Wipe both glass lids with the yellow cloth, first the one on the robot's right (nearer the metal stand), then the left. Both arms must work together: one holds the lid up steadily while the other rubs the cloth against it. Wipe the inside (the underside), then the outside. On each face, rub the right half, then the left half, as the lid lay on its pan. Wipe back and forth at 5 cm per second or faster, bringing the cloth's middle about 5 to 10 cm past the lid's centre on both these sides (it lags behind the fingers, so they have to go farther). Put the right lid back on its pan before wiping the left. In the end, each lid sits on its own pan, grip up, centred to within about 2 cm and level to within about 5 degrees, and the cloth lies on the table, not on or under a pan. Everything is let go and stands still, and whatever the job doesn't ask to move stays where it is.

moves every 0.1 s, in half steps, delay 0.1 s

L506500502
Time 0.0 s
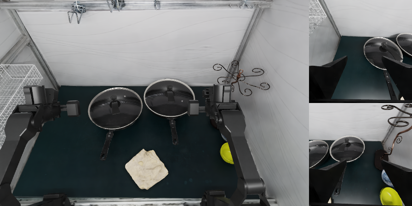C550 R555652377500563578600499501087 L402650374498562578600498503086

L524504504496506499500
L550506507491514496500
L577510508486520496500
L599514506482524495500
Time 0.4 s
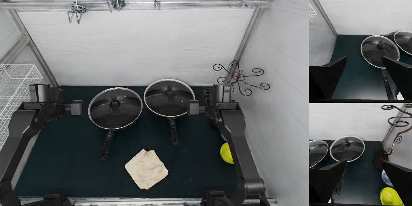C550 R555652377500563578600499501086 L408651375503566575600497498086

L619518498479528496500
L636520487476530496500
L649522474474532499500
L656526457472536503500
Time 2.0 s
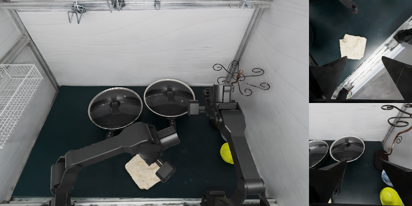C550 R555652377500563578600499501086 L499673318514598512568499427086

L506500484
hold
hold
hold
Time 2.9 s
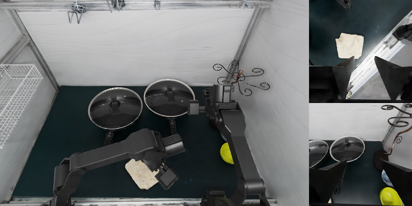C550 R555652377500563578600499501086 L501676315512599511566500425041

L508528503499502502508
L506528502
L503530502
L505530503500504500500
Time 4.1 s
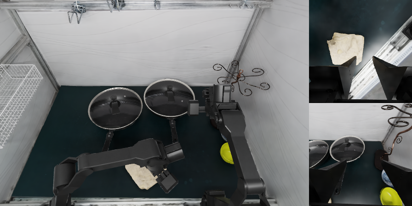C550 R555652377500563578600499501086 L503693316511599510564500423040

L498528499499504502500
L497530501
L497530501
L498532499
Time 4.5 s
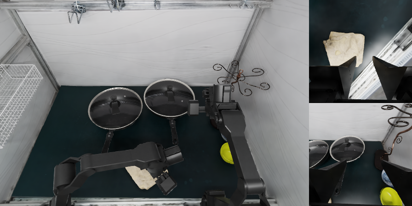C550 R555652377500563578600499501086 L502699316511599510562501421040

L497530498500502500500
L494530498
L496528499500504500500
L496528499
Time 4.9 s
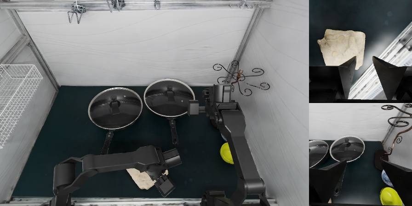C550 R555652377500563578600499501086 L501705316511599509561501421040

L493530500
L494530498499502502500
L497526498
L496524499
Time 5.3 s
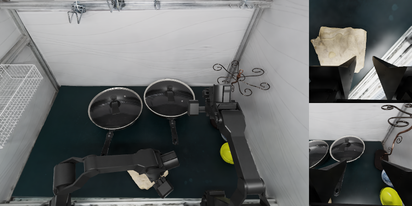C550 R555652377500563578600499501086 L500710316511599509560501420040

L496518499
L497516501
L500516500
L497520498
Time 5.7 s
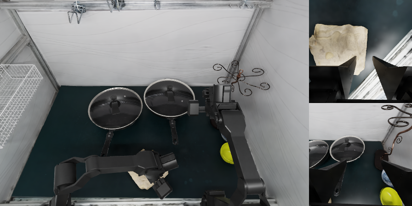C550 R555652377500563578600499501086 L499714316511599509560501420040

L498518499
L498516499
L498514499
L498512499
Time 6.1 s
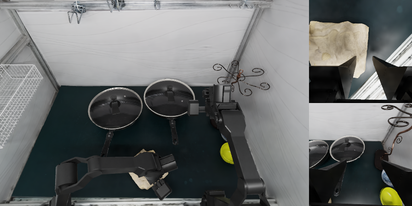C550 R555652377500563578600499501086 L499718316511599509560501420040

L498512499
L500508500
L499508497
L498510499
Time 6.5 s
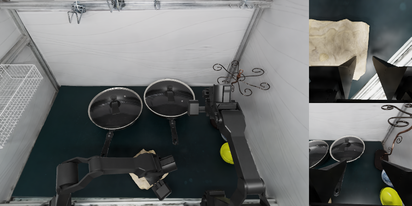C550 R555652377500563578600499501086 L499719316511599509560501420040

L498510499
L498510499
L500510500
L498512499
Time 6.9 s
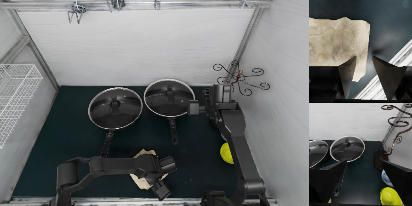C550 R555652377500563578600499501086 L499721316511599509560501420040

L498512499
L498512499
L498512499
L498510499
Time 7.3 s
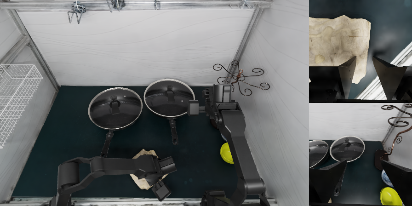C550 R555652377500563578600499501086 L499722316511599509560501420040

L497510498
L498508499
L498506499499502502460
L498506499499502502460
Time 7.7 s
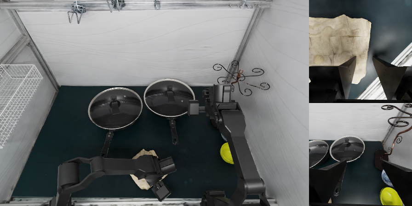C550 R555652377500563578600499501086 L499723316511599509560501420040

L498506496499502502475
L497508498499500502493
L496506499499500502494
L496508499499500504494
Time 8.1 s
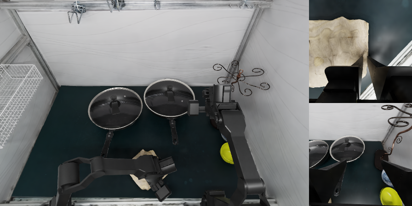C550 R555652377500563578600499501086 L499722316512599509559500419007

L496508499
L496506499
L496506499
L494506498
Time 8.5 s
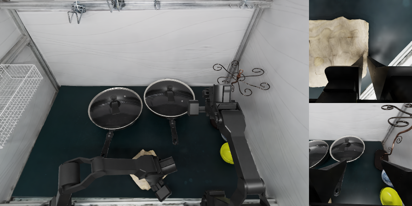C550 R555652377500563578600499501086 L499723316512599509559500419007

L494506498
L496506499
L496506499
L494508498
L494508498
L494506498
L494506501
L496506499
L496506499
L496500499507500507494
L494490498513500513494
L497486501523500520494
L499486502529500522494
L499482502531500523494
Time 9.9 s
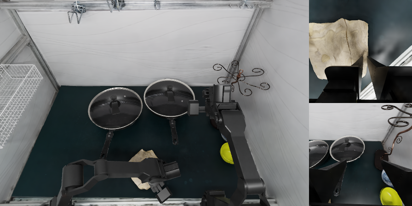C550 R555652377500563578600499501086 L498721316503599517558512419007

L497476505526500522494
L492476512518500517494
L487480516509500511494
L488496518
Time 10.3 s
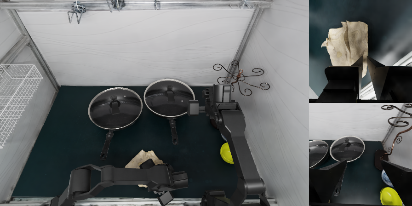C550 R555652377500563578600499501086 L498716317489593535553536423007

L487506520
L489518517
L492522512
L495522504
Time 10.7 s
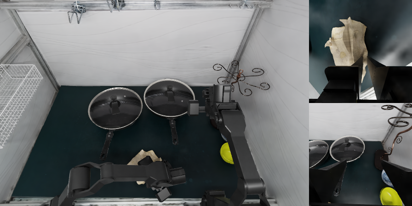C550 R555652377500563578600499501086 L495718321487592536553537424007

L496518502
L499510502500500500514
L499504502500500500510
L498504499500500500509
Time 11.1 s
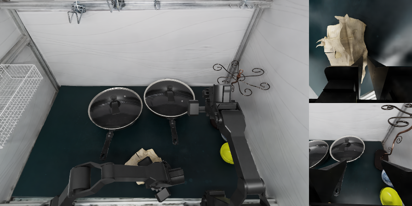C550 R555652377500563578600499501086 L495720321488592536553537424014

L498502499500500500495
hold
hold
hold
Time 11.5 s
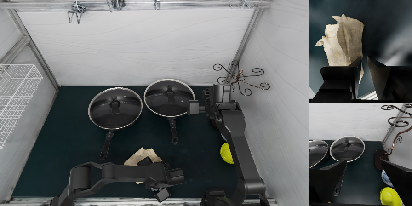C550 R555652377500563578600499501086 L495721321488592536553537424014

hold
L503490495494500498500
L506478492488498499500
L509472489485496497500
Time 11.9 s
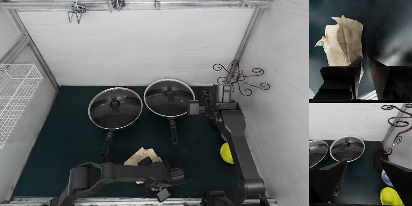C550 R555652377500563578600499501086 L496720320488593534554535423014

L503474495482496498500
L500472500478496497500
L493476510476498496500
L490478515477498494500
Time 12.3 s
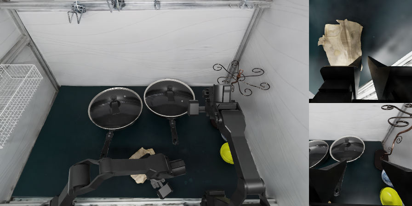C550 R555652377500563578600499501086 L496715320489597520557523421014

L486482517478498493535
L487480516479500491535
L489482517479500491521
L489482517481500492500
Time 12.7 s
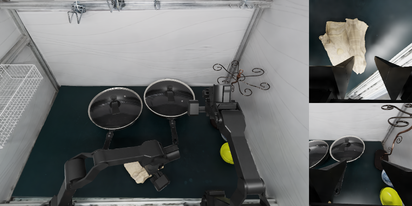C550 R555652377500563578600499501086 L493711323493600505559508419051

L493488510489500495500
L497498501
hold
hold
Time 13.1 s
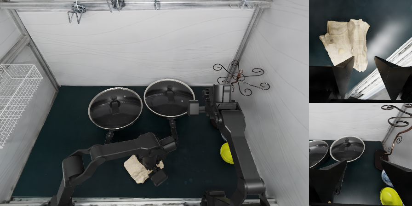C550 R555652377500563578600499501086 L492709325496600498559501419049

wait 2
L506506509500498500495
L511512517500500500495
L511518517
L510522514
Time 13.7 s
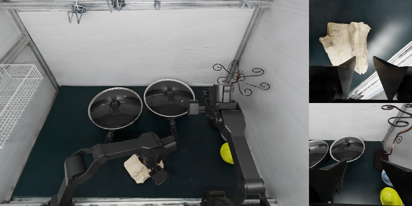C550 R555652377500563578600499501086 L493711327496600498559501419043

L507526507
L503530507
L502530501
L499530502
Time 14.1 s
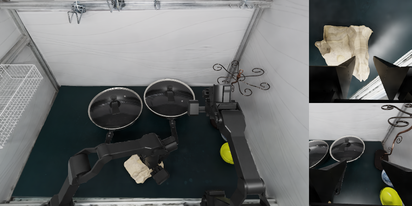C550 R555652377500563578600499501086 L495716328496600498559501419044

L498528499
L497522498
L499512497
L498508496499500502495
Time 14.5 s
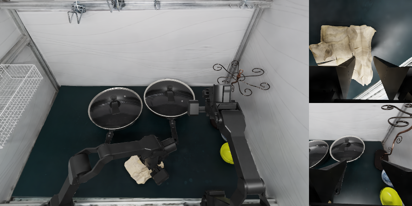C550 R555652377500563578600499501086 L494719329497600500559501419044

L498508496499500502495
L498508496499500502495
L500508493496502502495
L501506496497500501495
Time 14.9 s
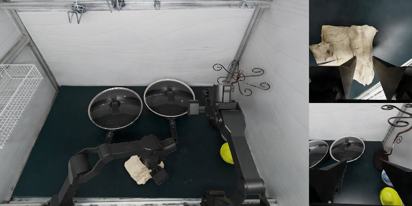C550 R555652377500563578600499501086 L494719329497600500559502420037

L501506496497500501495
L500508493497502501495
L502508494499502502495
L500508493498502503495
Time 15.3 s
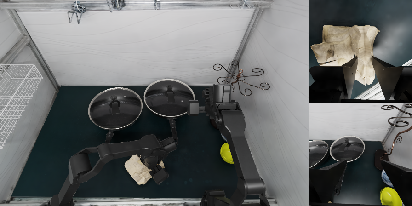C550 R555652377500563578600499501086 L494719330497600500560502420032

L500508493497500501495
L500508493497500501495
L498508492499502502509
R498498506500500500495 L499502494499502504500
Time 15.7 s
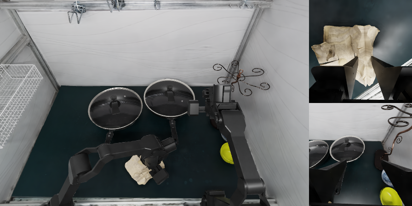C550 R555652377500563578600499501086 L494719329497600500560502420030

R495498511497500501495 L499496497501500506500
R491496518497500501495 L498486499506500506500
R489496524496500502495 L499478502509500508500
R485496526494500501495 L499472504512500508500
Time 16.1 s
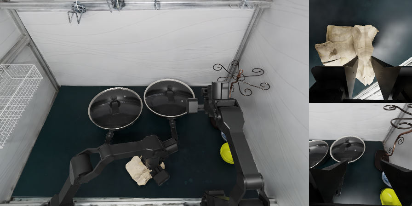C550 R554652380499564577600499501077 L495717329494600502559505419030

R486496524494500501495 L498470506512500508500
R486498524494500501495 L497472505511500509500
R486500524496500502495 L498470506510500507495
R485498526497500501495 L498472503510500507495
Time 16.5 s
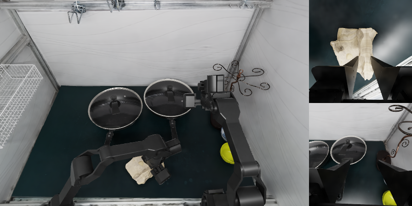C550 R551651385499567575600500501067 L494711330488599509558514420027

R485498526496500499495 L497472505510500507495
R486498524496500499495 L498470503510500507495
R484504523494500501495 L496472502512502508495
R483502525 L496472502511502505495
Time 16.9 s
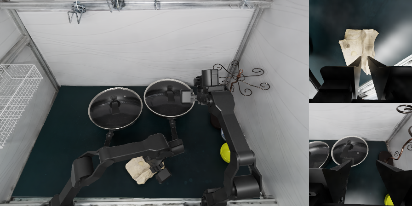C550 R548651390499569573600500502056 L494705331484597516557523421015

R482502524494500501500 L496472502510500507495
R483502522 L498470503511500505500
R483504522496500499500 L495470504511500505500
R483508525 L493472503510502507500
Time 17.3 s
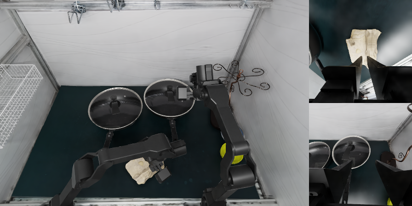C550 R544652395499571570600500502056 L493700331480595524555531423011

R482504524497500501500 L496472502510500507500
R481506521496500499500 L499492502505500503500
R482506519496500499500 L500514500
R481508521496500499500 L500528500497500501500
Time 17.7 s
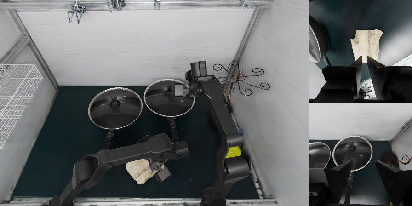C550 R541653399499573569600500502056 L493695331477593529554536424011

R481508521 L500530500496498499500
R482510519496502499500 L501530498496500499500
R481508521 L499530497496500499500
R479510520494500501500 L501530496492500497500
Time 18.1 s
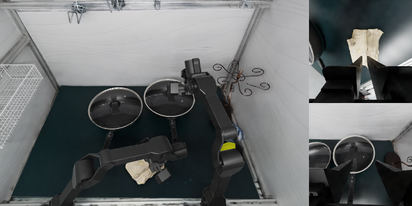C550 R537655404499575567600500501056 L493702332478594526555534424011

R481510518 L502530494489500495500
R481510518497500501500 L504530493487500494500
R481512518497500501500 L506528492487500491500
R481514518496500499500 L503528495485500490500
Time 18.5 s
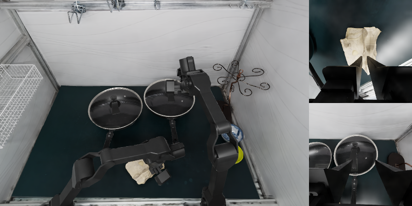C550 R533658408499576565600500501056 L493708330482597519556526422011

R480514516 L501530498485500490500
R480514516496500499500 L498528503485500490500
R478514514 L497528505487500491500
R478514514496500499500 L494528508488500492500
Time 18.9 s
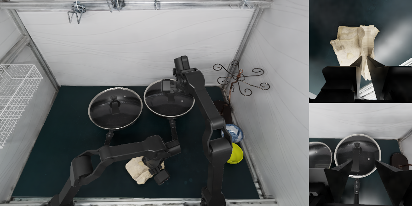C550 R529661411499578562600500501056 L493713330489599508558513420011

R480514516 L494528508488500492500
R483516515 L493530507488500492500
R481516514498500499500 L489534509490500493500
R487510508 L490530508492500497500
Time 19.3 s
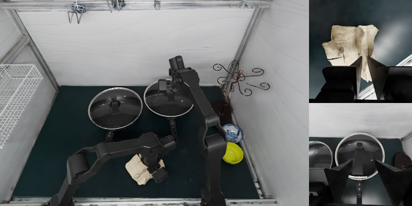C550 R526664414500579561600499501056 L493715330498600500559501419011

R491510506 L491526506
R490512508498500499500 L490520508
R492514509 L491516506
R493514507 L492516504
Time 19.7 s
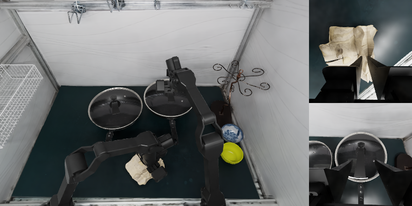C550 R523667416501580560600498501056 L493716330501600497559497419011

R494514506 L490516508501498506500
R494514506 L489518505501498506500
R495510504 L491516506
R497512505 L491518506501500506500
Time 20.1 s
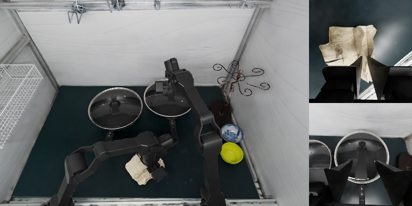C550 R522669417501580560600498501056 L493716330501600497559497419011

R499510504 L489518505500500507500
R499510502 L491516506
R499510502 L493516507
R501510503 L491518506
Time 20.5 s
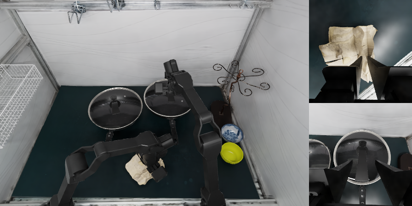C550 R522672417501580559600498501056 L493716330501600497559497419011

R501508503 L489516505
R500510500 L491516506
R500508500 L491516506
R499506502 L491516506
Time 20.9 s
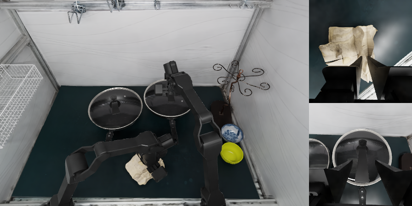C550 R522674417501580559600498501056 L493716330501600497558497419011

R499508502 L491516506
R501510503 L489518505
R501508503 L491516506
R499504502 L490516508
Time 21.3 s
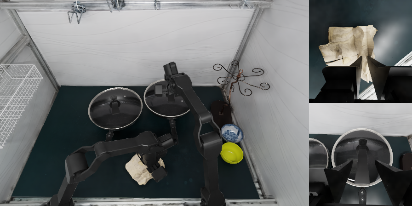C550 R522675418501580559600498501056 L493716330501600497558497419011

L491516506
L491516506
L491516506
L491516506
L491516506
L491516506
L491516506
L491516506
L489516505
L491516506
L489518505
L491518506
L491516506
L491516506
L492516504
L491516506
L491514506502498504523
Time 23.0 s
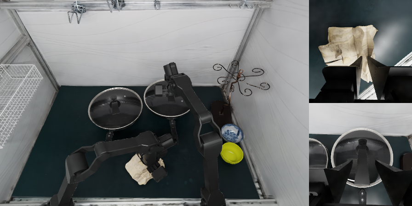C550 R522676418501580560600498501056 L493716330500600497559497419011

L491512503502500504523
L492512502499500504511
L498514496
L500514493
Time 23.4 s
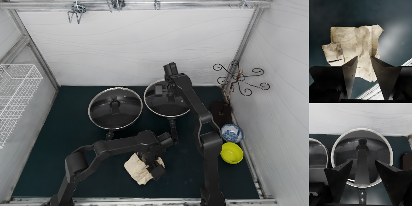C550 R522676418501580560600498501056 L491717333497600499560501420033

L502504494
hold
hold
hold
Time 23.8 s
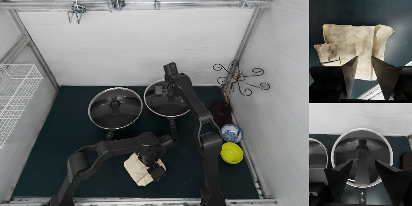C550 R522676418501580560600498501056 L491719332497600498559500419033

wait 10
L502488501
L500476500
L504470501
L505472496503500499511
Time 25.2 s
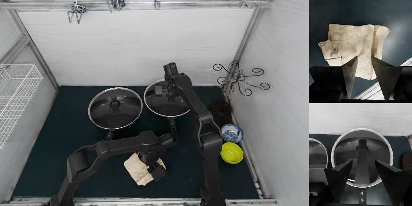C550 R522676418501580560600498501056 L491716332496600498559500419033

L506474492504500498511
L506476487503500495505
L508480484504500493500
L509482479506500494500
